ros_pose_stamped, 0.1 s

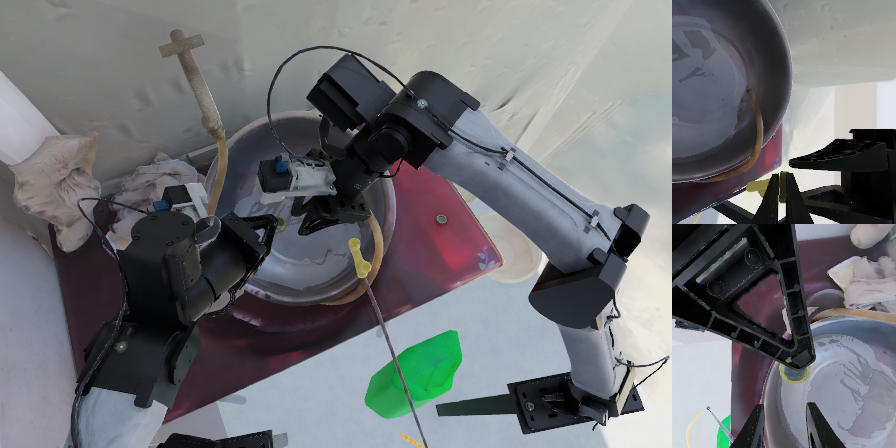R 294 100 242, -15 65 -75, 98 17 -5, 31. L 292 146 249, 67 -59 -46, 14 -50 85, 7. Camera 36 98 771, 42 -7 -91, -17 -98 0
right_pose: {position: {x: 0.2936, y: 0.0997, z: 0.2416}, orientation: {x: -0.609, y: -0.709, z: -0.213, w: 0.286}}
right_gripper: {position: 0.0308}
left_pose: {position: {x: 0.2923, y: 0.1464, z: 0.2489}, orientation: {x: 0.820, y: 0.237, z: 0.281, w: 0.438}}
left_gripper: {position: 0.0068}

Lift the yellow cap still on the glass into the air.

right_pose: {position: {x: 0.3034, y: 0.0595, z: 0.2701}, orientation: {x: -0.618, y: -0.698, z: -0.237, w: 0.273}}
right_gripper: {position: 0.0311}
left_pose: {position: {x: 0.2857, y: 0.1821, z: 0.2657}, orientation: {x: 0.810, y: 0.257, z: 0.296, w: 0.436}}
left_gripper: {position: 0.0044}
